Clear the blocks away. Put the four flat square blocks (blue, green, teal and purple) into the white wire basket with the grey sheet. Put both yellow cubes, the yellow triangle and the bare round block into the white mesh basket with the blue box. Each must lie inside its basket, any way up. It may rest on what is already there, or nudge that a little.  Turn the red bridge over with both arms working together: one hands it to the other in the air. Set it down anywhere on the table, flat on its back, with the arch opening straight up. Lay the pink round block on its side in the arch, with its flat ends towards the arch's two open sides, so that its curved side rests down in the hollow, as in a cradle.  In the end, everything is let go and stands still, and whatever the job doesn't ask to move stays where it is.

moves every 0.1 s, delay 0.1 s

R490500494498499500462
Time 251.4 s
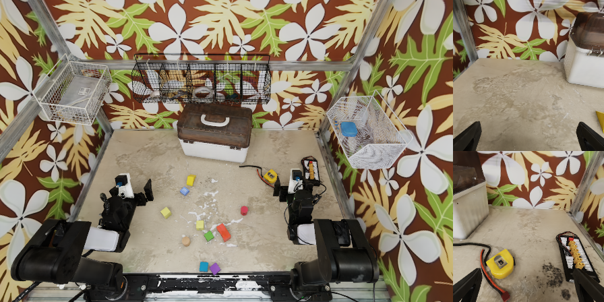C552 R565694369509522597599492492096 L413695369501520598600496500096

R480500487496498500462
R470499479494497499481
R467501474492498499500
R475507476490500499500
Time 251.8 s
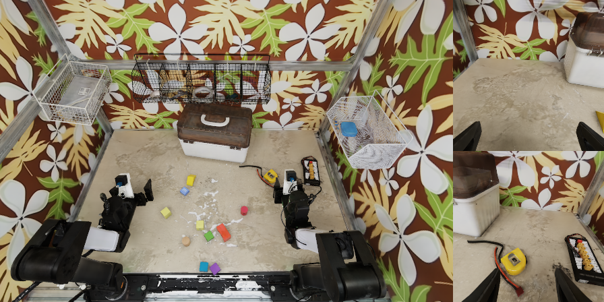C552 R556691366504523597600491498059 L413695369501520598600496500096

R477514475487502499500
R478517473485503499500
R473514472486502498500
R474508473487503498500
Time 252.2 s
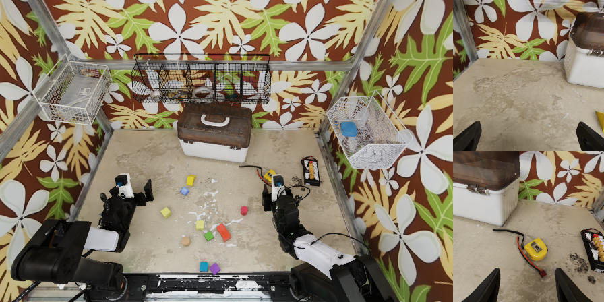C552 R544692359498531595599491505059 L413695369501520598600496500096

R475505475488503498500
R476504475488504498500
R490504483491506498500
R490503482492506498500
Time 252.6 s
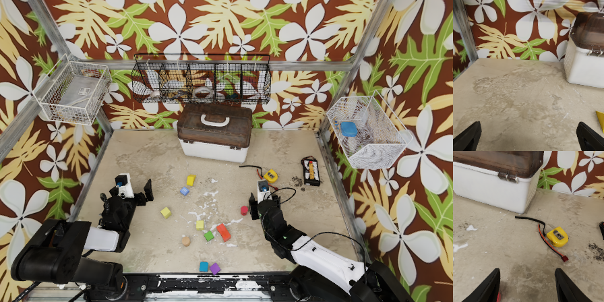C552 R531693351493541591599491512059 L413695369501520598600496500096

R486503480492505498500
R475500476491502498500
R485500484493504498500
R488502484493505497500
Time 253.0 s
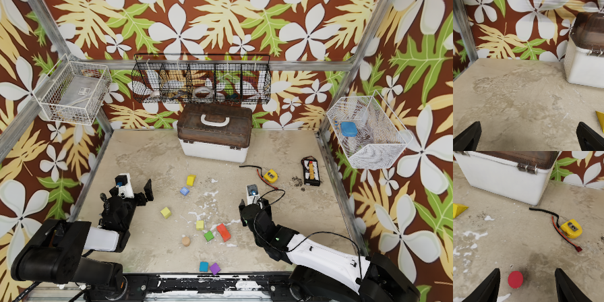C552 R521693345490548587598491516059 L413695369501520598600496500096

R486503481493505496500
R475501475492502497500
R486500483495503497500
R489500484494504497500
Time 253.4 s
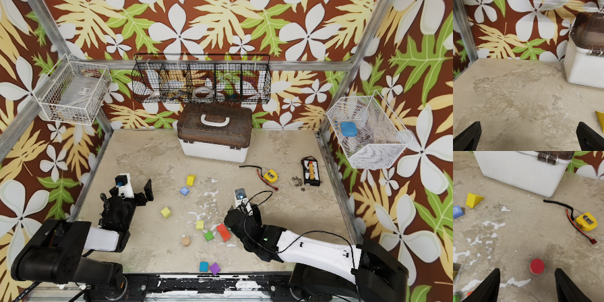C552 R511693339488555583598492519059 L413695369501520598600496500096

R487501482494504496500
R475500477493502496500
R473499475493501496500
R476500476492502496500
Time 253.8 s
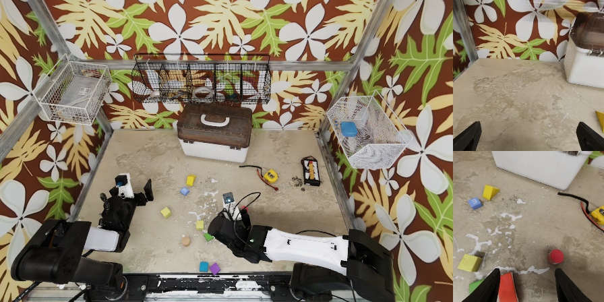C552 R501693333486561578597493523059 L413695369501520598600496500096

R478500476492502495500
R490501484495503496500
R489502482494502495500
R486503479493500495500
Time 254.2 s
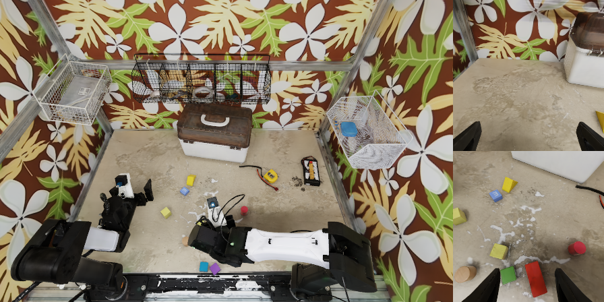C552 R491692327485566574597494524059 L413695369501520598600496500096

R474502475492498495500
R471503472491498495500
R473505472490498494500
R475506472490498494500
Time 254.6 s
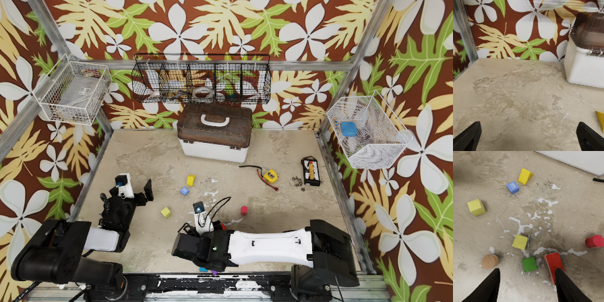C552 R479691320483571568596496528059 L413695369501520598600496500096

R479516474488497494500
R483524477488496493500
R488528480488496493500
R492524483490497494500
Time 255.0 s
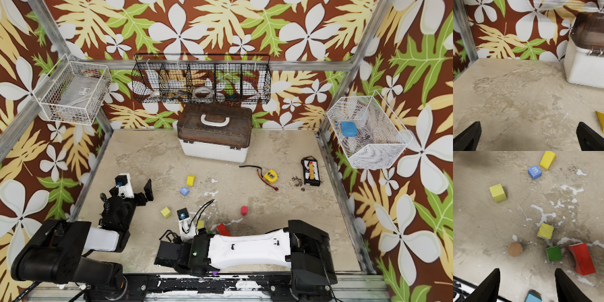C552 R469696313481579559594498533059 L413695369501520598600496500096

R496520487492497496500
R499517491494498497500
R501517494495498497500
R503518496496498496500
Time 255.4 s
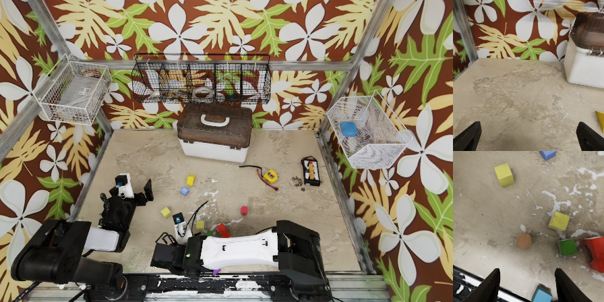C552 R466701310480583552593500536059 L413695369501520598600496500096

R506519497496498495500
R508519498497498494500
R508518498497498494500
R509518499497498494500
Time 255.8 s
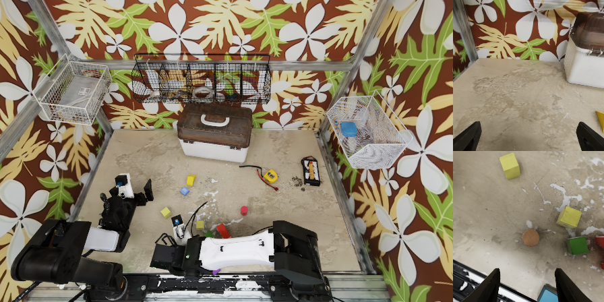C552 R464704309478585548593503538059 L413695369501520598600496500096

R509517500498499494500
R510514501499499494500
R510512501499499494500
R511510501500500494500
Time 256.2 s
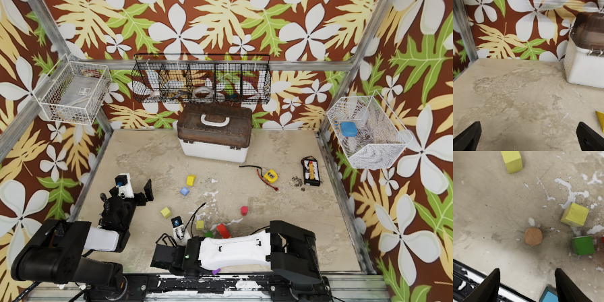C552 R464706308477586546592504539059 L413695369501520598600496500096

R511509501500500494500
R511509501500500494500
R512509501500500494500
R511508501500500494500
R509505501500500495500
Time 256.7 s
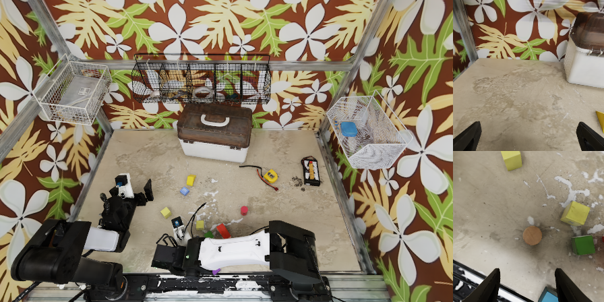C552 R465708308479587545592502539059 L413695369501520598600496500096

R506502501500500497500
R503501501
hold
hold
